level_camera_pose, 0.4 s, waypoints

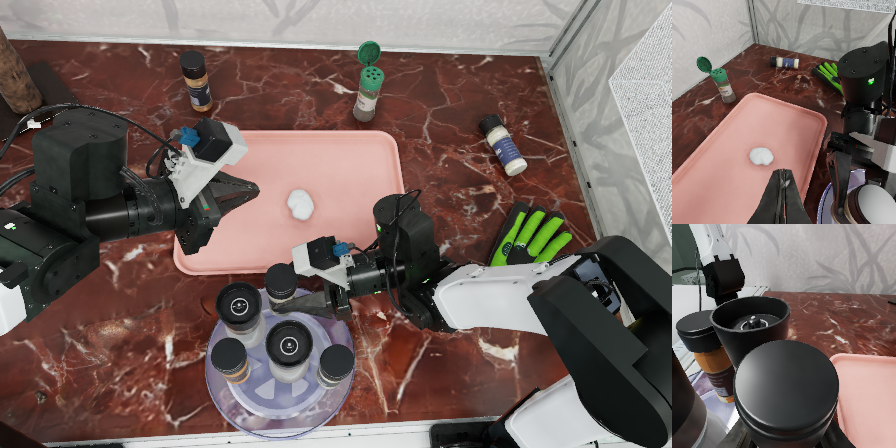R -15 611 197, -96 22 -18, -18 1 98, 37. L -56 494 281, 81 39 43, 47 -1 -88, 0. Camera 711, 9 89 44, 100 -10 0
R496653299404522482482501598037 L486624320581539543547499412000

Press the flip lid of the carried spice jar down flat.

R497659299404522480480502598000
